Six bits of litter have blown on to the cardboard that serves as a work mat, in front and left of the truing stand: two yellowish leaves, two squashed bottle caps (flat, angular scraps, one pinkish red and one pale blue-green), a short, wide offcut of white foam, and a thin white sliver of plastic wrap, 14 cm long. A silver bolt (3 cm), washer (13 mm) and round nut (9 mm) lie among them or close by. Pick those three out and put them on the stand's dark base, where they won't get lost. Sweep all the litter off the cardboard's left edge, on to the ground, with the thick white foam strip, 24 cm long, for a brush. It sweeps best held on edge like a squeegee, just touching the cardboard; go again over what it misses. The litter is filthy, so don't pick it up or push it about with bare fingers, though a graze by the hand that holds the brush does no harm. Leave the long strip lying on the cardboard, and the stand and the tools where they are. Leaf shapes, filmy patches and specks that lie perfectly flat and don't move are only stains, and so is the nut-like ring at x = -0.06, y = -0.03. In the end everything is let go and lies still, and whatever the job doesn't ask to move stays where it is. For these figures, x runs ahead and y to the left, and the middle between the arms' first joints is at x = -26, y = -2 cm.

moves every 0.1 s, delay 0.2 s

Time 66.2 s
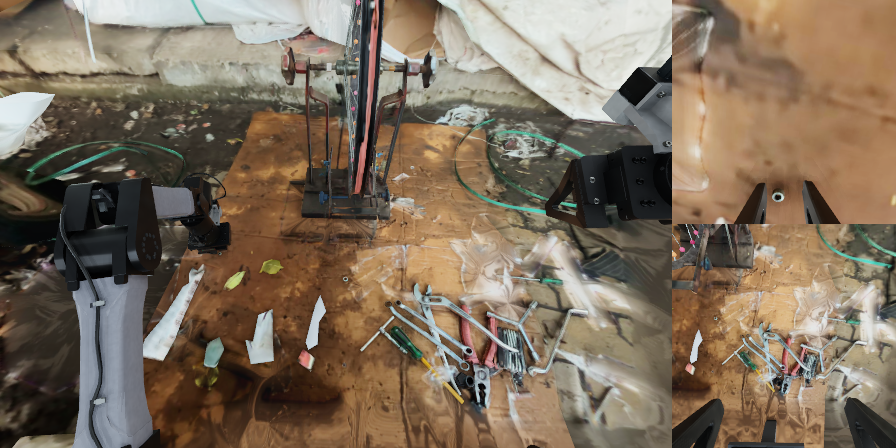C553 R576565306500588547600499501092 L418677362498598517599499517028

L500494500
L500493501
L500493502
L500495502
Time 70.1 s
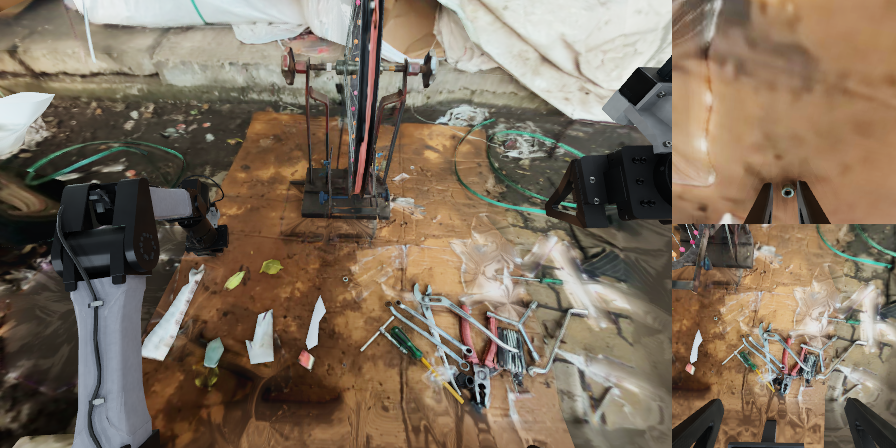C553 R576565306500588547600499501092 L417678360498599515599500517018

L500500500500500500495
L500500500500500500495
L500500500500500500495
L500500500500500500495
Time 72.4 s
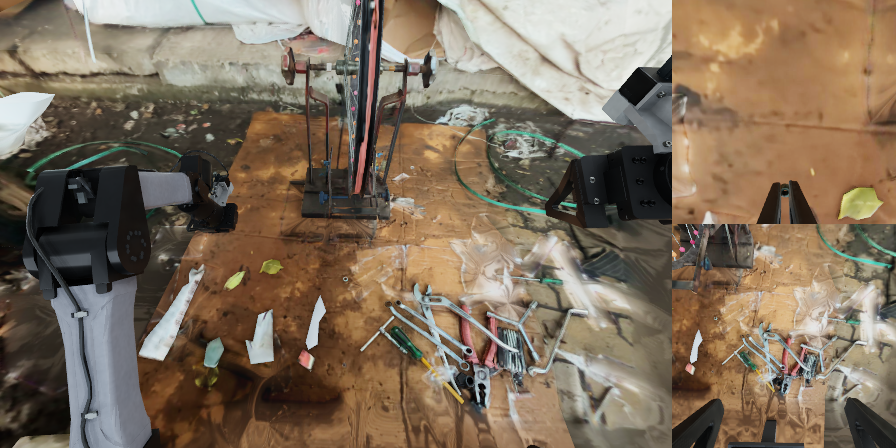C553 R576565306500588547600499501092 L431660370511593535599490495008

L533478526514507495500
L537480528514507495500
L538481530514507494500
L541482535515508494500
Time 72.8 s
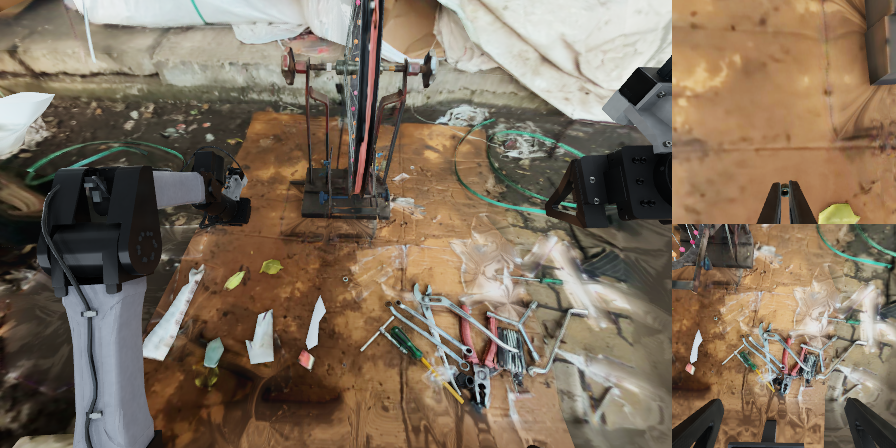C553 R576565306500588547600499501092 L440658375517589542598488487008

L534486529513506494500
L536489527512506494500
L537489527512506493500
L542487532514507493500
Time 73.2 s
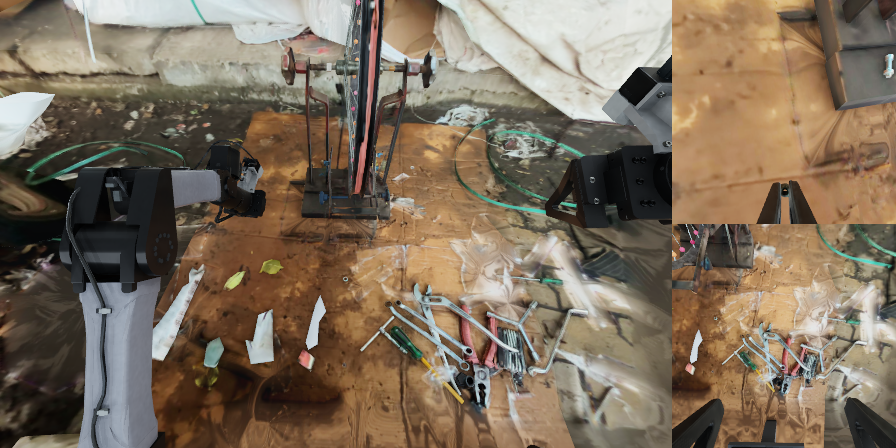C553 R576565306500588547600499501092 L450655382522584549597487479008

L535486527512506493500
L537486527513507493500
L538487529513507492500
L542488533515508492500
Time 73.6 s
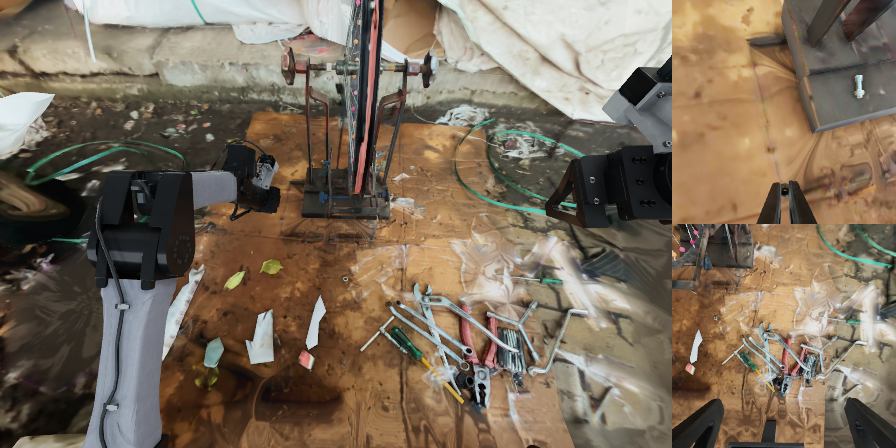C553 R576565306500588547600499501092 L459655388528580553595487471008

L536489526512506493500
L535495525511506493500
L534501527510505494500
L534505531511505494500
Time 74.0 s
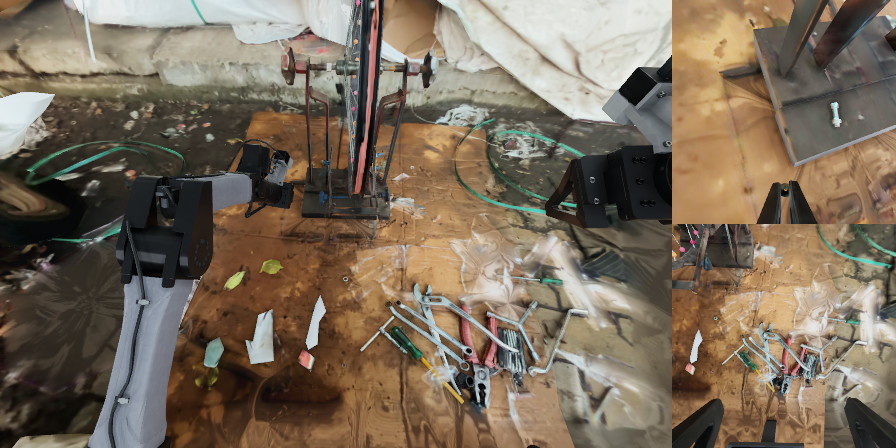C553 R576565306500588547600499501092 L469656395534574558592486464008

L528505523508504494500
L523506517506503495500
L518504515505502495500
L514504515505501495500
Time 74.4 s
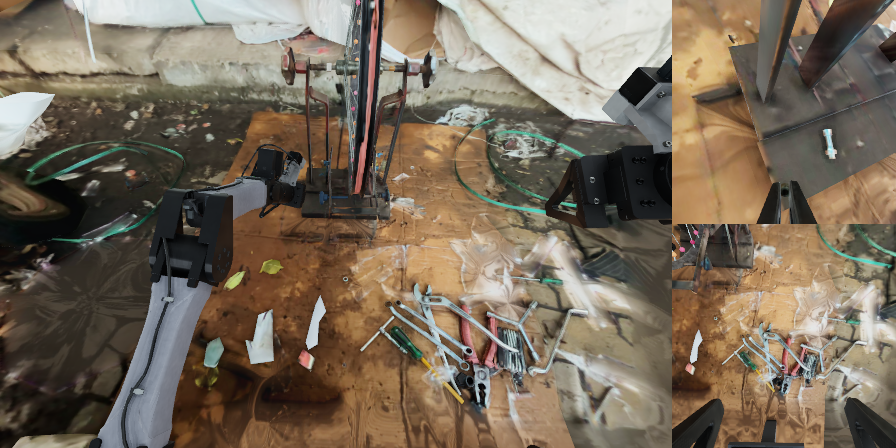C553 R576565306500588547600499501092 L476662402538570561590487459008

L513506511503501496500
L512506507501501496500
L512505505500501496500
L512503504500500496500
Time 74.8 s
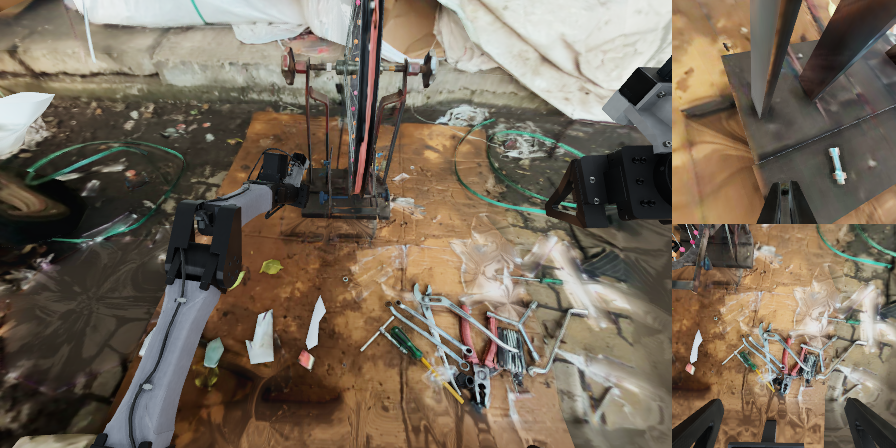C553 R576565306500588547600499501092 L478665406539567563590488458008

L511503504500500497500
L511504503500500497500
L510505503
L508503501
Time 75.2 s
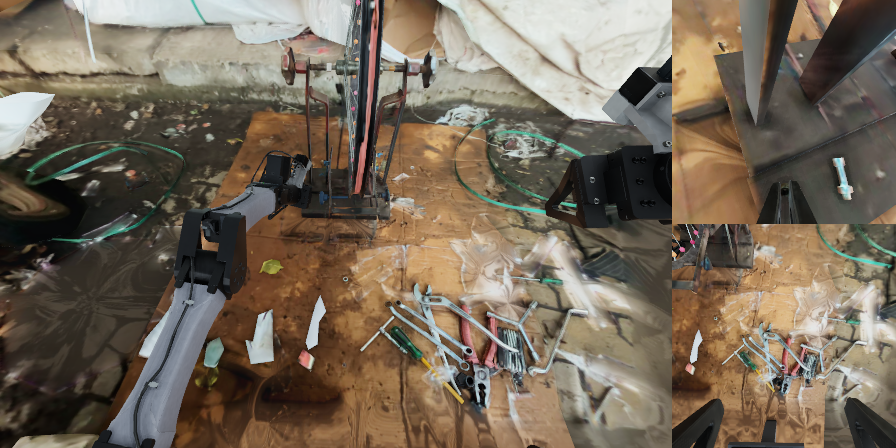C553 R576565306500588547600499501092 L480668408539566564590487458008

L507501500
L506501499
L506501499
L506500499
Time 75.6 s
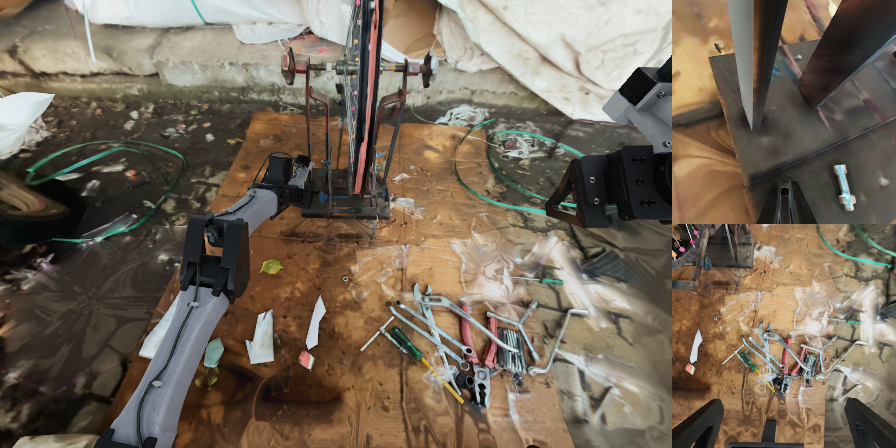C553 R576565306500588547600499501092 L481669409540566564590487457008

L506500499
L505501499
L505500499
L503501499
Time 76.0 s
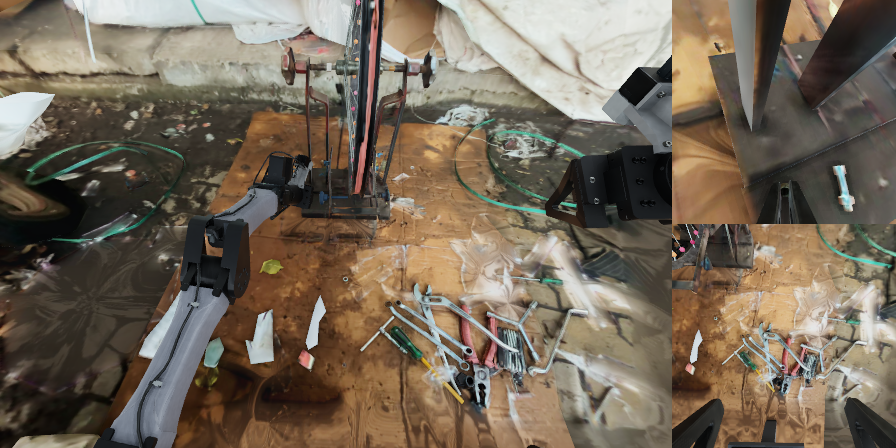C553 R576565306500588547600499501092 L481669409540566564590486458008

L502501499
hold
hold
L500500500500501499521
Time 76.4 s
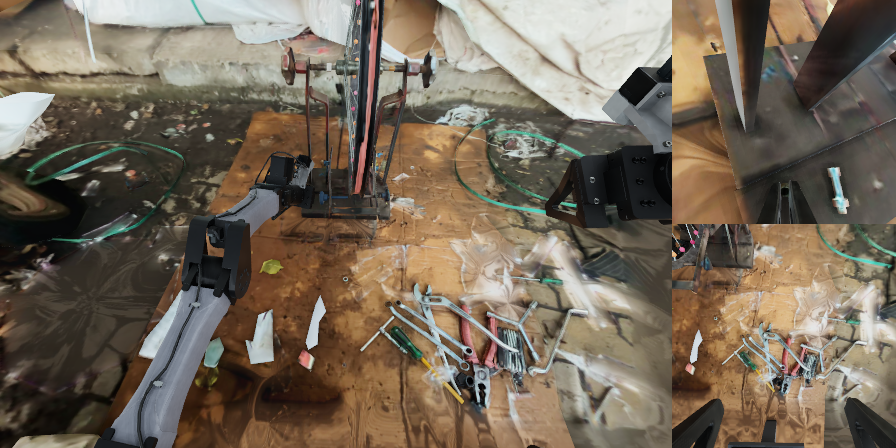C553 R576565306500588547600499501092 L482669409540566564590485458008

L501500500500501499521
L499501500500500500512
L496502500
L496502500
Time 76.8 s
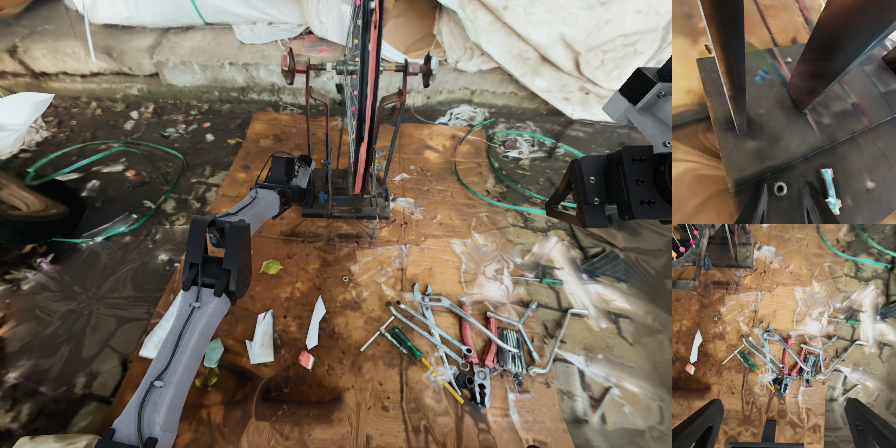C553 R576565306500588547600499501092 L483668408542565563589484457028

L496503500
L492492491500500502500
L487482482499500503500
L480470458497500505500
L475459443498499506500
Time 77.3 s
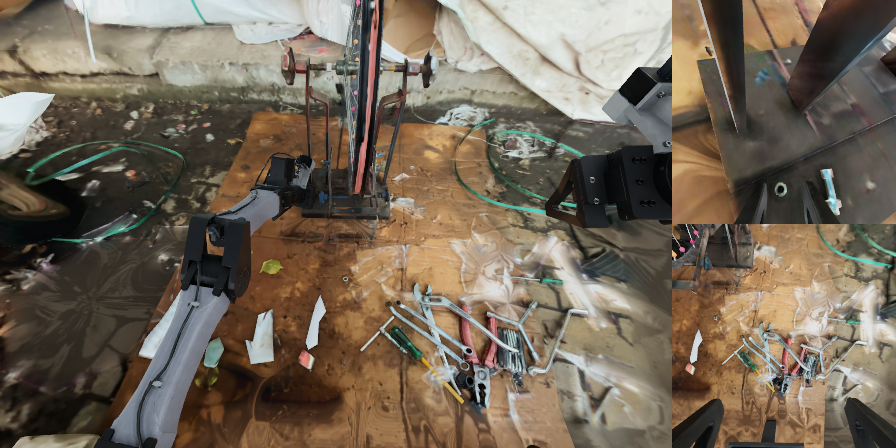C553 R576565306500588547600499501092 L483668407542565563589485457028

L477461434502499507500
L482461439508499507500
L490462447514500507500
L495465451516500506500
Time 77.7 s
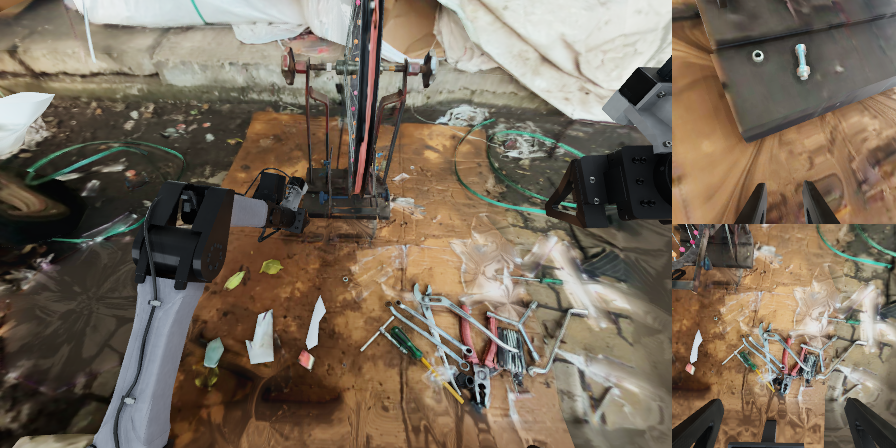C553 R576565306500588547600499501092 L477670379538577551590482460028

L500469451517500506500
L502472450516501506500
L507474451516500506500
L513475453516499506500
